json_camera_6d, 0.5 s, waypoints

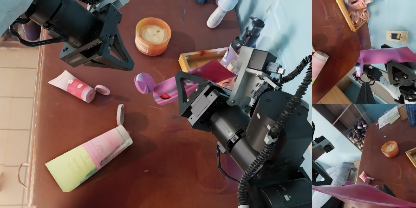R 61 -37 560, -47 -65 60, 66 18 72, 54. L -47 -65 541, 66 45 60, 73 -20 -66, 0. Camera 699, 15 -48 -86
{"right": {"position": [0.061, -0.037, 0.560], "rotation": [0.583, -0.735, -0.346, 0.664, 0.185, 0.725], "gripper": 0.054}, "left": {"position": [-0.047, -0.065, 0.541], "rotation": [0.182, -0.869, 0.460, 0.726, -0.196, -0.659], "gripper": 0.000}}

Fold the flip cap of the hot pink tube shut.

{"right": {"position": [0.062, -0.036, 0.559], "rotation": [0.582, -0.735, -0.349, 0.666, 0.185, 0.722], "gripper": 0.043}, "left": {"position": [-0.022, -0.055, 0.547], "rotation": [0.190, -0.856, 0.481, 0.683, -0.237, -0.691], "gripper": 0.000}}
